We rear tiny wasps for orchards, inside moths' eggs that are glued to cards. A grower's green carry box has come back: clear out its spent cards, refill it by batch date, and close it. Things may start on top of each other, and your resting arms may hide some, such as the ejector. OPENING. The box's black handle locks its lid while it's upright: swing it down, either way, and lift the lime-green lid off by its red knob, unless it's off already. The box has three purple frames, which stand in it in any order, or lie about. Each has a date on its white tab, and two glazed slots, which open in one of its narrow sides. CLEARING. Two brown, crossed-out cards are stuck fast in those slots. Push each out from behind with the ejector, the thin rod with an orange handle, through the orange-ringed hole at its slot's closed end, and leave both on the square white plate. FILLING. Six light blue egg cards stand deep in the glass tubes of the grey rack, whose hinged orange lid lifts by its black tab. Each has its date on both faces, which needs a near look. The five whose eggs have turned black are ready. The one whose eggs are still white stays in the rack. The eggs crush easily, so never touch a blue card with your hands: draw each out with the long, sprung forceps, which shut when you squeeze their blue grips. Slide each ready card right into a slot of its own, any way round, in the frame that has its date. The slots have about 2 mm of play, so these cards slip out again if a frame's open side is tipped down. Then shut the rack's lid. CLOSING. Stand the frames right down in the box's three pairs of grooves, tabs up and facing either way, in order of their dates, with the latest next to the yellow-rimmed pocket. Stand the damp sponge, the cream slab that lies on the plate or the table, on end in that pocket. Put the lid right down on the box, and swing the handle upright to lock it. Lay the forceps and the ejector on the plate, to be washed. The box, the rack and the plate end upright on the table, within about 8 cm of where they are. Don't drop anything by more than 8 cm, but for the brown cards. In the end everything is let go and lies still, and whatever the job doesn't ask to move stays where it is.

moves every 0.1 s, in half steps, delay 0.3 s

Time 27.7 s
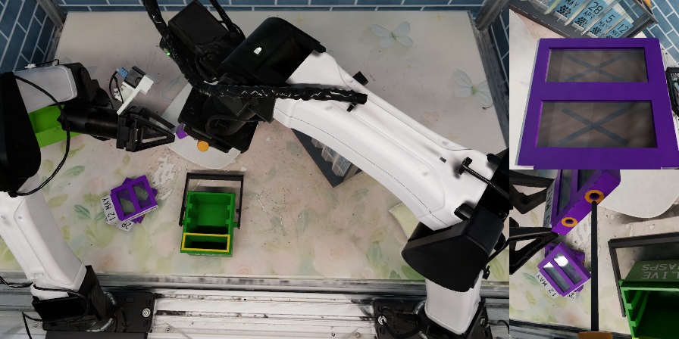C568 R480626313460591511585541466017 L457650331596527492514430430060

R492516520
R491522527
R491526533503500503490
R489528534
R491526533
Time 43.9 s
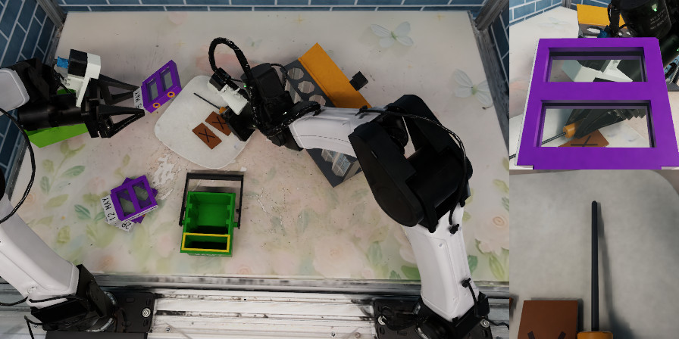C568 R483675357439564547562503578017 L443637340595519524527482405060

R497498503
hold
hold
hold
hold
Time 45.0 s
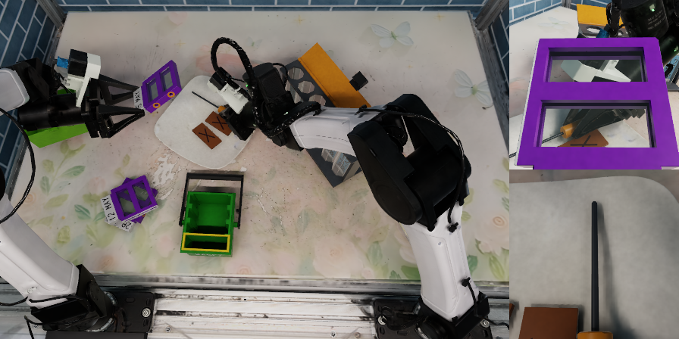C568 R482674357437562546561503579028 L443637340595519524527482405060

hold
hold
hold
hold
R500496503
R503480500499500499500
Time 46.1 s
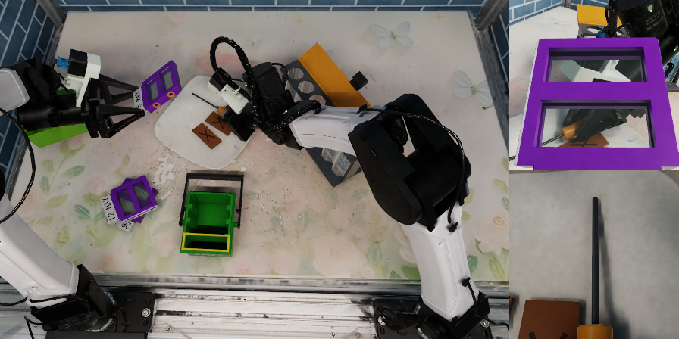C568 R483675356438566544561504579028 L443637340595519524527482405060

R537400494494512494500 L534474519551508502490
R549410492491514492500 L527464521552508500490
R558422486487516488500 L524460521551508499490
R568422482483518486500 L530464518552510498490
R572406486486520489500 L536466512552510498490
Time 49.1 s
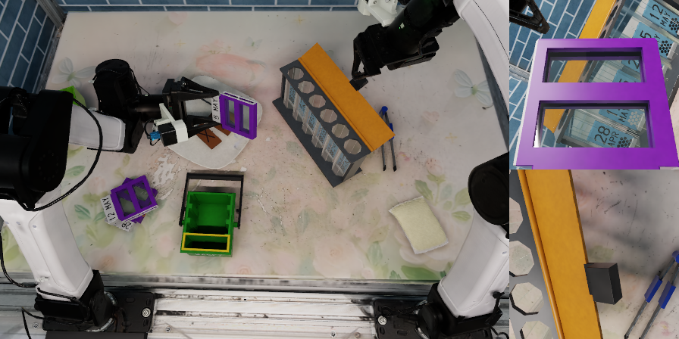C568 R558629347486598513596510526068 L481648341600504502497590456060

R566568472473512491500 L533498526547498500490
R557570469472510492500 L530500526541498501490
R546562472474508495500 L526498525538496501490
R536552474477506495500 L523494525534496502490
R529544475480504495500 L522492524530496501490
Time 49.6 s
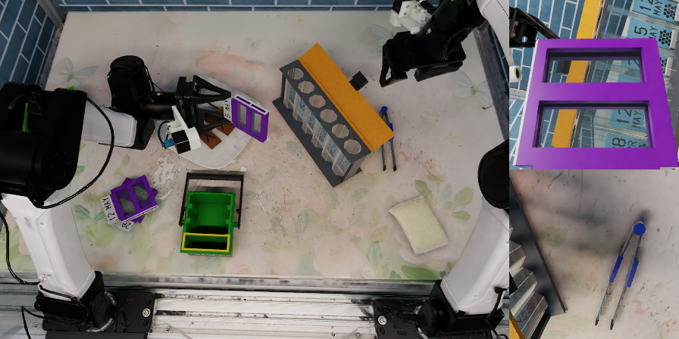C568 R572637346491599504599509515068 L486649341600504498496597478060

R523540473483502495500 L519492524527494501490
R516534474484502496500 L515492522523494500490
R512526473484500496500 L517494522523494500490
R508518477487500496500 L522494524525496499490
R507518476487498496500 L527494523530496501490
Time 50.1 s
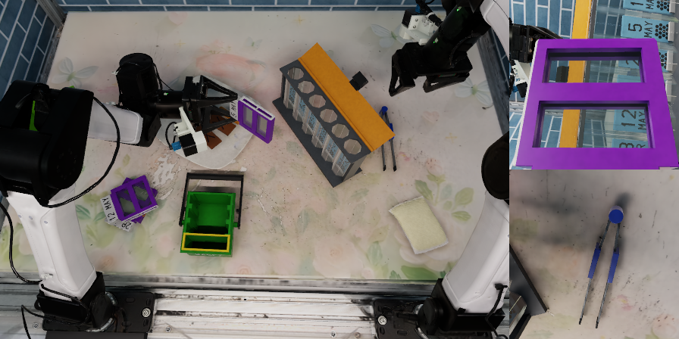C568 R577643345491600499599509510068 L488649342600505497495599489060

R505518477487498496500 L530492523530498501490
R505518477487498496500 L527494523530496501490
R504516479489500497500 L522494524524496501490
R504512482490500499500 L515496522520494500490
R503506486493500499500 L510496521516494501490
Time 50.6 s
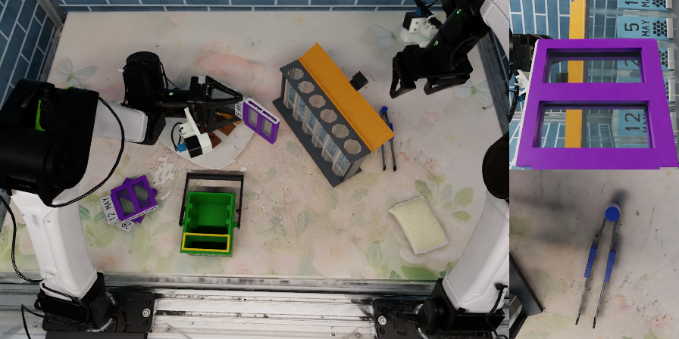C568 R577644345492600498599508510068 L492649342600505495495600498060

R501500490 L509494522514492500490
R500500494 L509492522514492500490
L509490522513492498490
L509490517511494500490
L507492513508496500490
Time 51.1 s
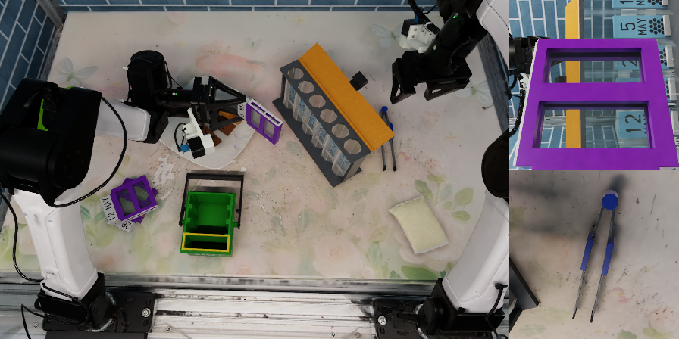C568 R578645343493600494599507510068 L492650343600506495494600501060

L504494507
L502496504
hold
hold
hold
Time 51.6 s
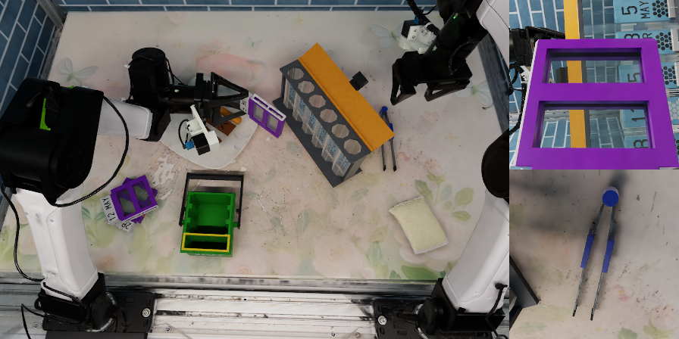C568 R578645343493600494599507510068 L494649345600506498494600506060

R509520503496508496490
R518542504491516492490
R520568502484522490494
R520584502483528489500
R506582497483528489500
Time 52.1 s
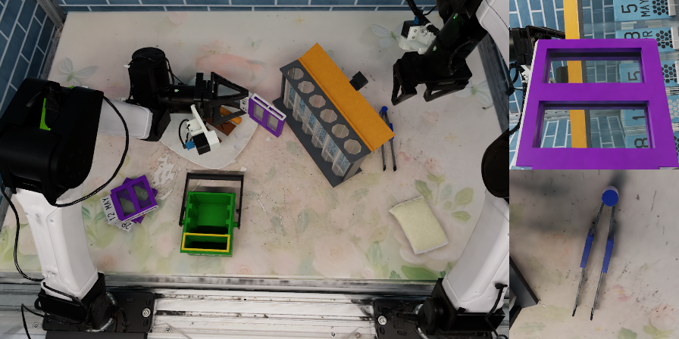C568 R578647342494599492599507509058 L494649345600506498494600506060

R493574490486526489500
R481562485486522489500
R477556483484518490500
R477538492490512493500
R484534493486508495500
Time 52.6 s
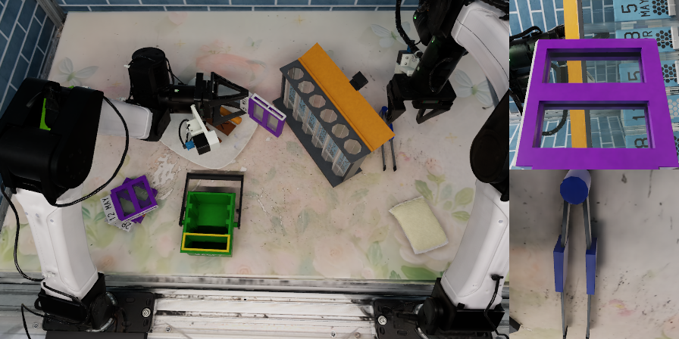C568 R580663338497597477600501494058 L494649345600506498494600506060

R491532492482504496500
R494532497479502496500
R493526502482502496500
R493514502486502497500
R493502499489502497500
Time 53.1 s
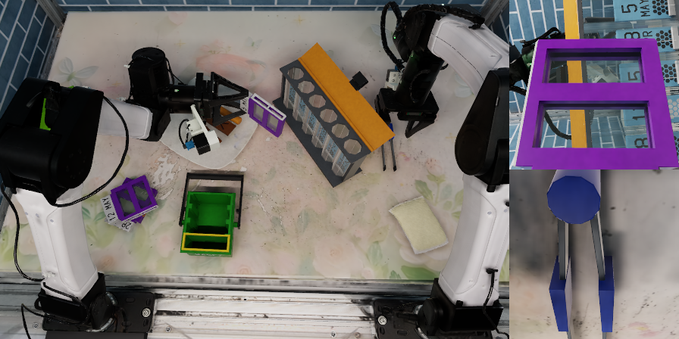C568 R577673336498594466600498491058 L494649345600506498494600506060

R494500500493500499500
R494502500
R494506500
R494506503
R494502503
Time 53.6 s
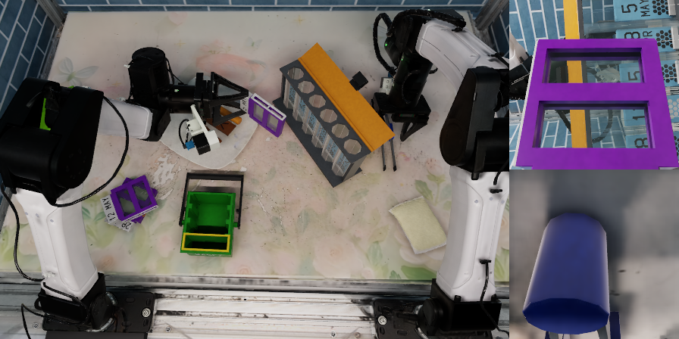C568 R577677337499592460600497491058 L494649345600506498494600506060

R494498503
R494498503
R494498503
R494498503
R496498504
R496498504
R496498504
R497498500501502499460
R499498499499502499460
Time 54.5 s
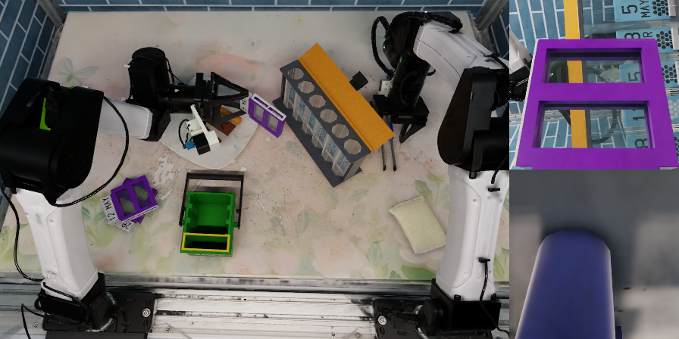C568 R576678337499591459600497491058 L494649345600506498494600506060

R501498499500502500475
R501498499500500500495
hold
hold
hold
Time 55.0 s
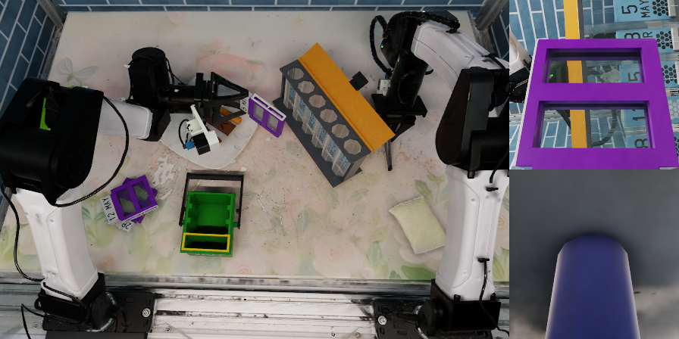C568 R576678337499591459600497491019 L494649345600506498494600506060

R501496499500500500506
R501494499
R501494499
R501496499
R501496499
R501496499
R501496499
R501496499
R501496499
R500496500
R500496500
R500496500
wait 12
R500500503501500499514
R500500503501500499505
hold
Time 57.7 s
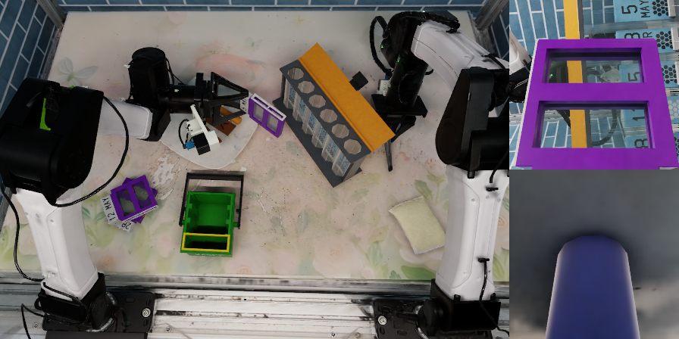C568 R576678337499591459600497491019 L494649345600506498494600506060

R500500503503500500495
hold
hold
hold
hold
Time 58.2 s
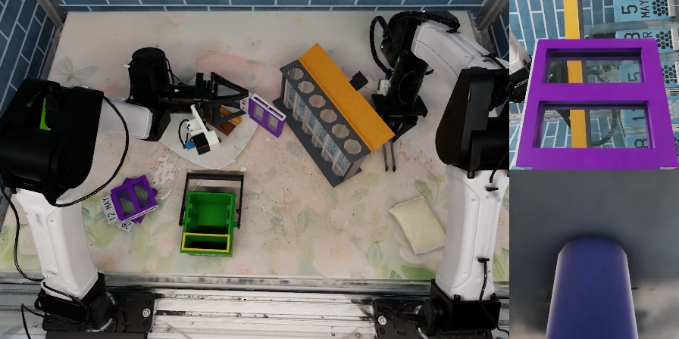C568 R576678337500591459600496491025 L494649345600506498494600506060

R506486506510500501500
R511470505518500501500
R518454504524500501500
R523446505527500501500
R523448500527498501500
R521452490524496501500
R512442462521494504500
R506430445523492505500
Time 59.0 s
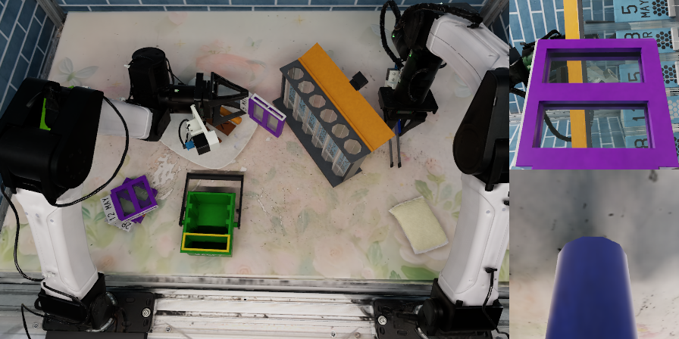C568 R578667337499596472599498489025 L494649345600506498494600506060

R501416429524490507500
R497408428526490508500
R493408429527488509500
R487414427527486509500
R481414424529486511500
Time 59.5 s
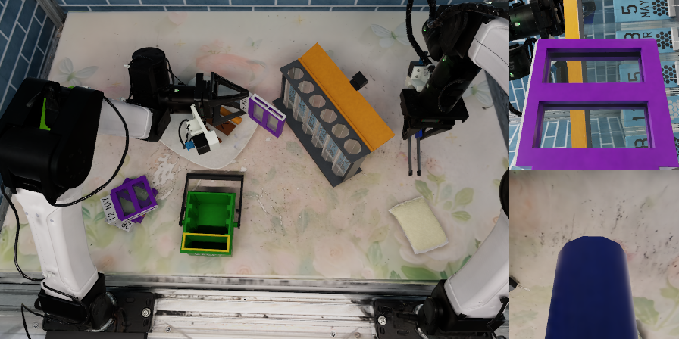C568 R580650324499599488600500492025 L494649345600506498494600506060

R476412424530484512500
R470414436534482513500
R465418444536480515500
R461428457538480515500
R458436468538480515500
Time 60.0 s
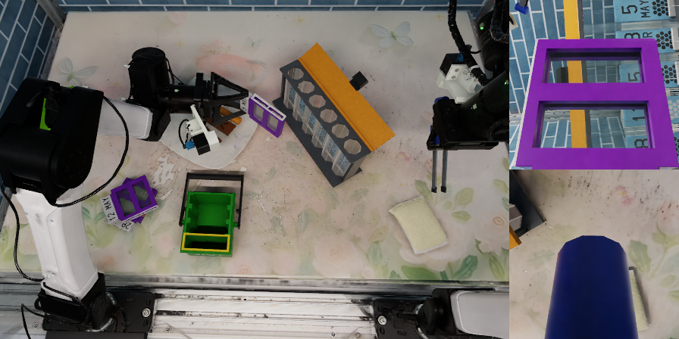C568 R578628308495599513600505500025 L494649345600506498494600506060

R453444483541478515500
R452446495543478513500
R449450512546480513500
R448448528550480515500
R447452544554482516500
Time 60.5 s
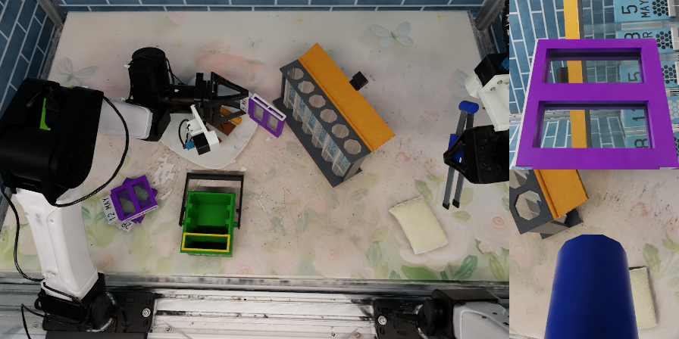C568 R572613297487592538599509511025 L494649345600506498494600506060

R445454555556482517500
R441456568558484517500
R438454579560484519500
R435458590563486519500
R436460599567486520500
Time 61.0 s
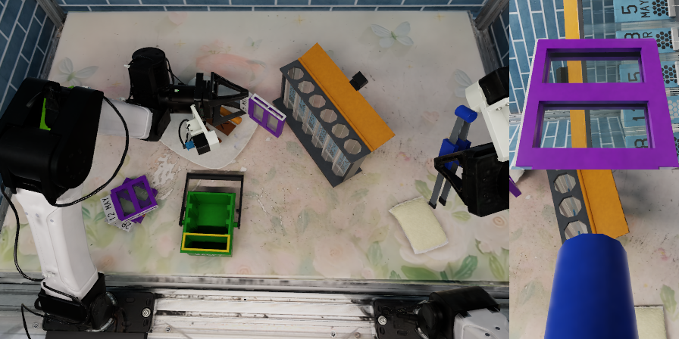C568 R564607296476577559596509527025 L494649345600506498494600506060

R437468609565488518500
R439472616564490520500
R446464609560492519500
R448464606557492519500
R450466607556492517500
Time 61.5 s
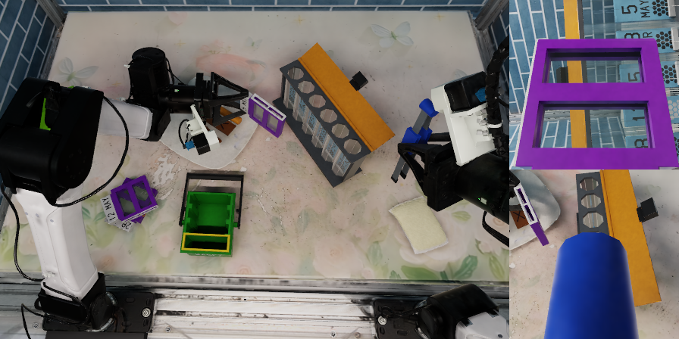C568 R554612306464558573592507539025 L494649345600506498494600506060

R450476607551492516500
R452486596547490515500
R456482580544490512500
R463466562544490512500
R471464547540492510500
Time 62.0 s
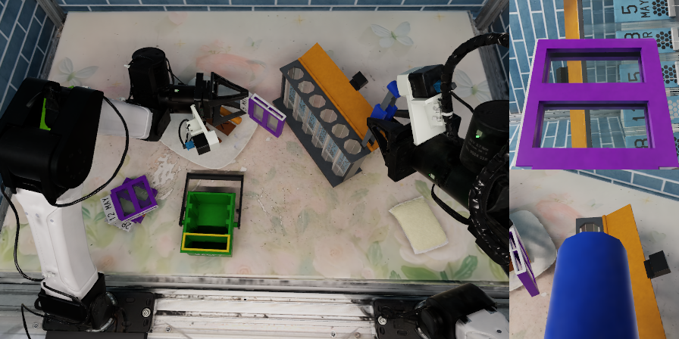C568 R548621321461546579591506542025 L494649345600506498494600506060

R475472534533492509500
R479482527526494508500
R481486523521494507500
R483484520520494505500
R483484517520494505500
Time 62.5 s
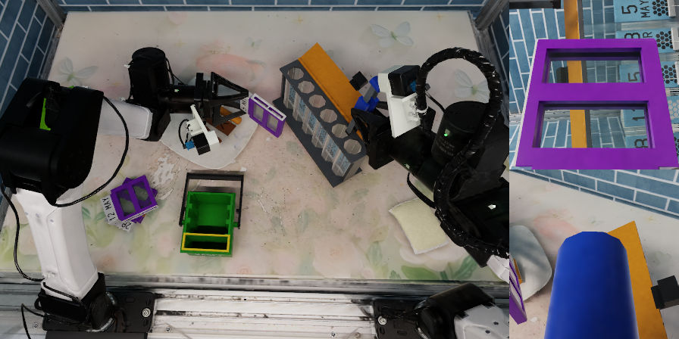C568 R545625327458538583590504544025 L494649345600506498494600506060

R485486516517494505500
R485490516517494505500
R485490516516494504500
R485484516516494504500
R485478516517494505500
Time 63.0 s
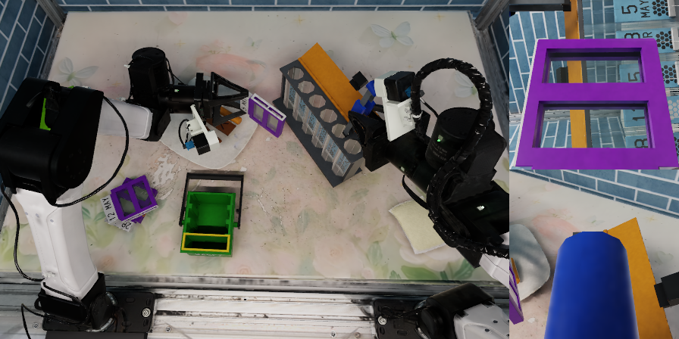C568 R545628327458537583590504544025 L494649345600506498494600506060

R485474516517494505500
R486474514517496505500
R488476516516496504500
R488476516516496504500
R488476513516496504500
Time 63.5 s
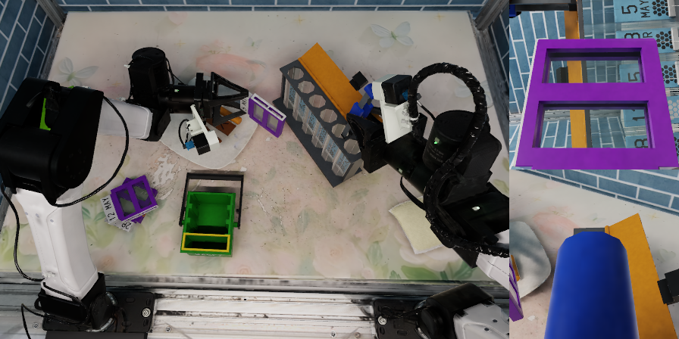C568 R545629327457537583590504544025 L494649345600506498494600506060

R490472510516496504500
R493474507513498504500
R496476507510498504500
R497484506506500503500
R499492504
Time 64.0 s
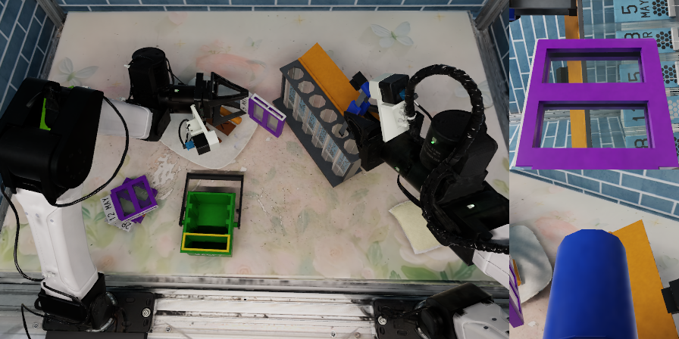C568 R543628329456533583589503546025 L494649345600506498494600506060

R500496503
hold
hold
R499498501
R494500503500500500500
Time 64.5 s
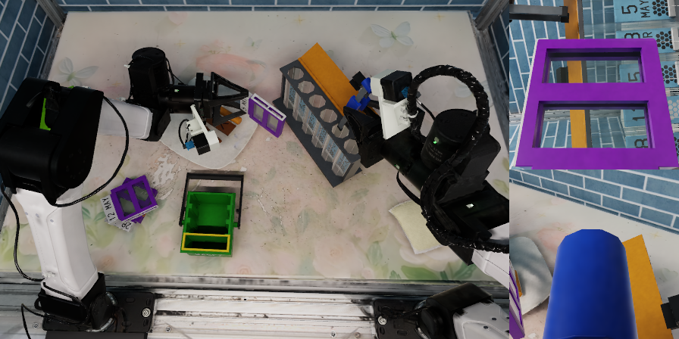C568 R543626329455530584588503547025 L494649345600506498494600506060

R494500503
R497498503
R502494504
R503492503
R503492503
R503494503
R502506507499502499500
R500520508494502497500
R499532510490502496500
R500538508489500495500
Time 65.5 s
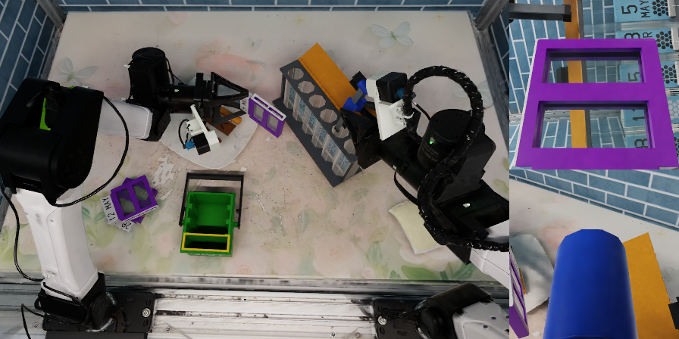C568 R542627329454531583588503548025 L494649345600506498494600506060

R499536507489500495500
R499536507487500496500
R500534506489500497500
R500530506490500496500
R502524504491500497500
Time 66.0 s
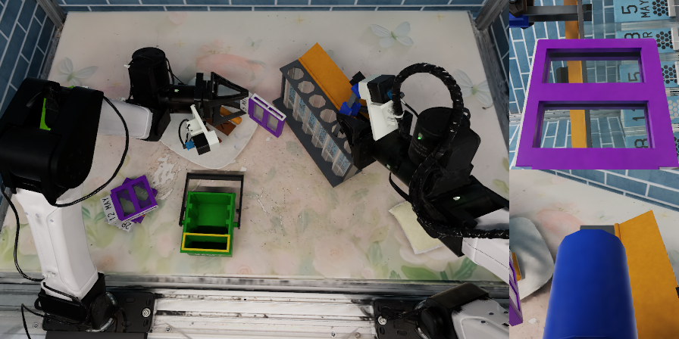C568 R541635331455539580588504547025 L494649345600506498494600506060

R502514504
R502512504496502499500
R502514504496502499500
R502516504494502497500
R502518504494500497500
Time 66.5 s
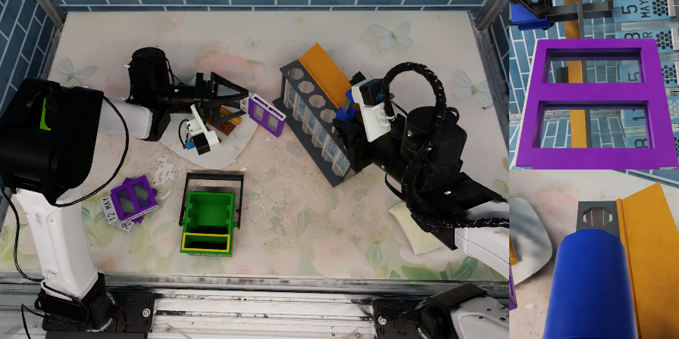C568 R541640331456544578588505547025 L494649345600506498494600506060

R501514501
R501508501
hold
hold
hold
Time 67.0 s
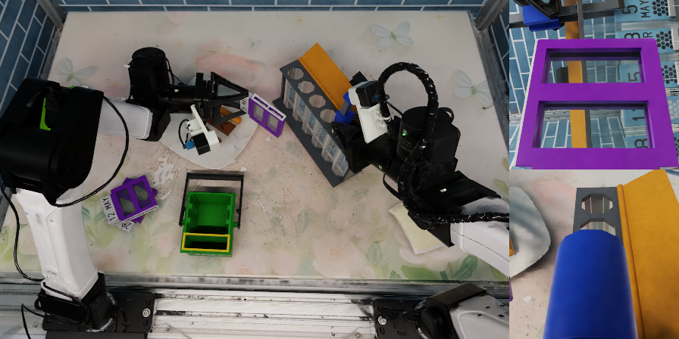C568 R541643331457547577588505547025 L494649345600506498494600506060

hold
R501502501499500499493
R500502500499500499493
R500500500499500499495
hold
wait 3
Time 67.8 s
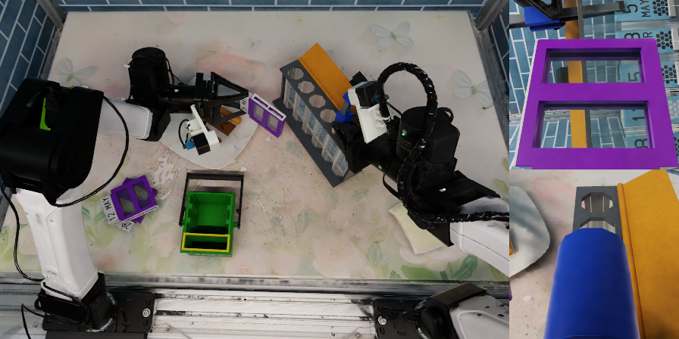C568 R541643331457547577588505547021 L494649345600506498494600506060

hold
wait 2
R500492500503500503500
R500480500507500504500
R500472497511500505500
R501466496513500507500
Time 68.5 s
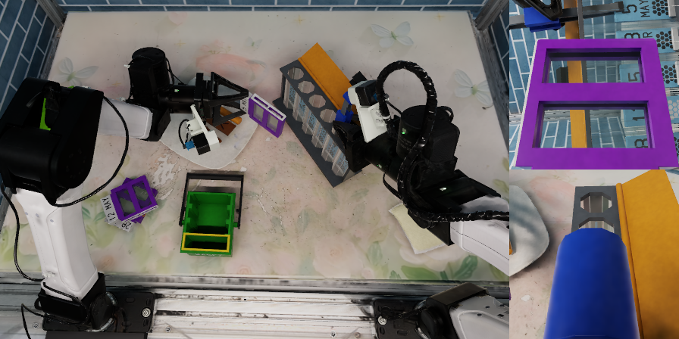C568 R541643331457547577588505546021 L494649345600506498494600506060

R501468496511500505500
R500478497510500504500
R500488497507500504500
R500490497506500503500
R500490497506500503500
R500490497506500503500
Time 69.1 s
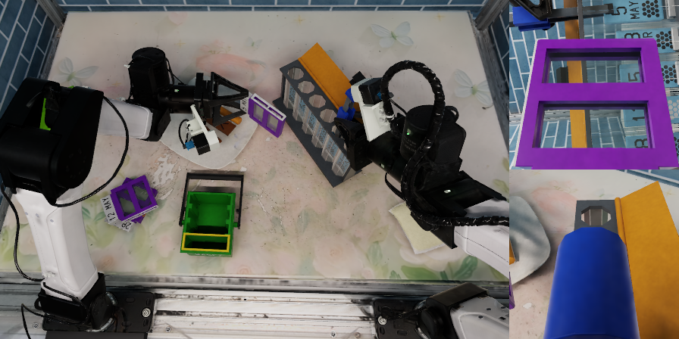C568 R541640331457544578588504547021 L494649345600506498494600506060

R501492499506500503500
R501494499
hold
hold
hold
hold
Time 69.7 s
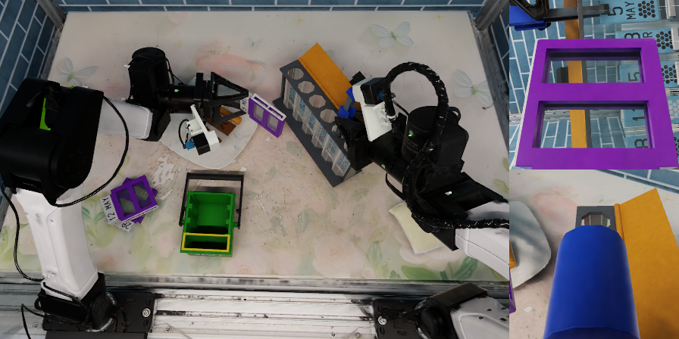C568 R541638331456542579588504547021 L494649345600506498494600506060

hold
R500494497496500499500
R501486493493500499500
R501470493493500499500
R501458496491500497500
R500450500493500499500
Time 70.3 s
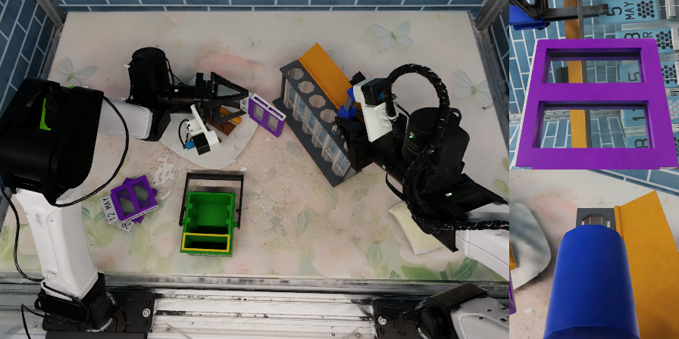C568 R542637331456541580588504547021 L494649345600506498494600506060

R499450499491500497500
R500458497489500497500
R500456497489500497500
R501456496489500497500
R500454494490500499500
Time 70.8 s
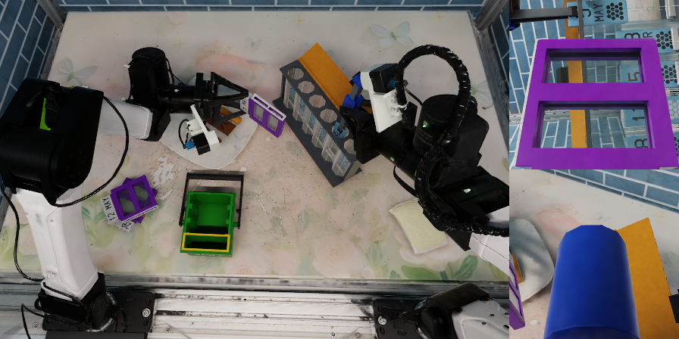C568 R542627331456540580588504547021 L494649345600506498494600506060

R501456493491500497500
R501456493490500499500
R497452492490498499500
R493444493491496497500
R470436496493488499500
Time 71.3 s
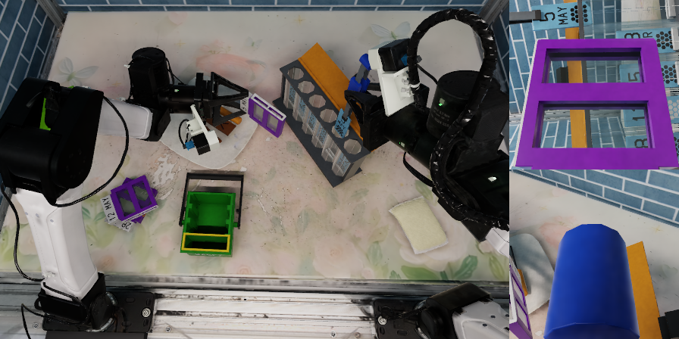C568 R541617332456540580588504547021 L494649345600506498494600506060

R450432500494482500500
R441452501493478499500
R443476501491478497500
R446492501491478495500
R443490501493478496500
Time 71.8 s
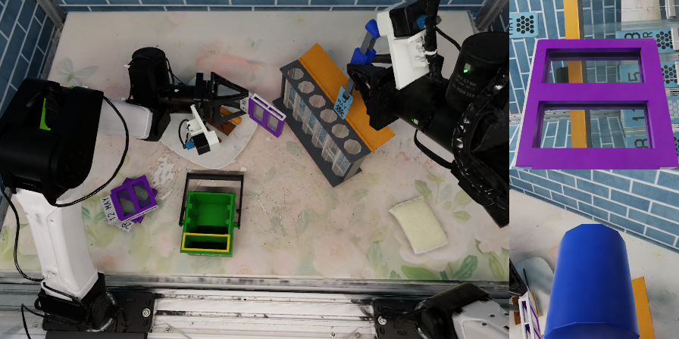C568 R536600333450536579585504552021 L494649345600506498494600506060

R441486501496476496500
R442484503497478497500
R445488503497478497500
R445492503497478497500
R441496504500476497500
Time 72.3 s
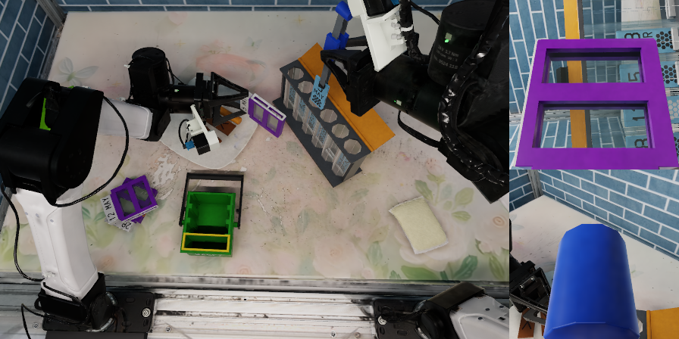C568 R526596334441536573579504562021 L494649345600506498494600506060

R436498506500476497500
R441504507501478499500
R446506507503480500500
R463514506504486501500
R473518505504490501500
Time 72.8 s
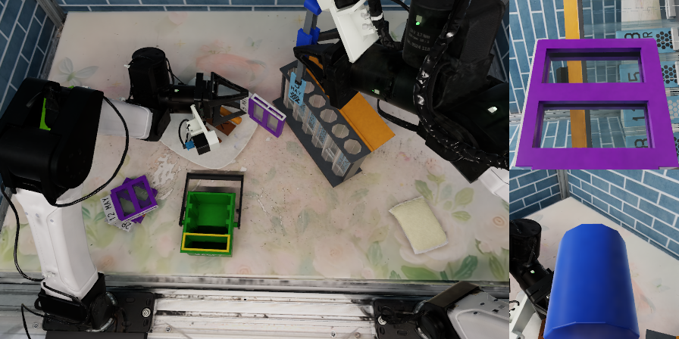C568 R516597335433536565571505571021 L494649345600506498494600506060

R483522503503494500500
R486536500498494496500
R489538497494496494500
R489538497494496494500
R491540497494496494500
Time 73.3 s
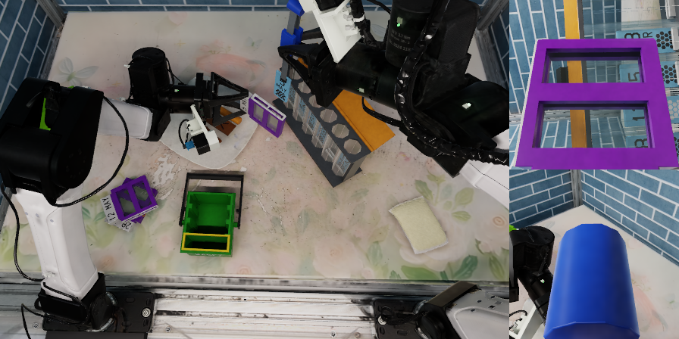C568 R513598336430533563568503574021 L494649345600506498494600506060

R491542497493496493500
R491540497493496493500
R493532499494496494500
R493530499494496494500
R493528499494496494500
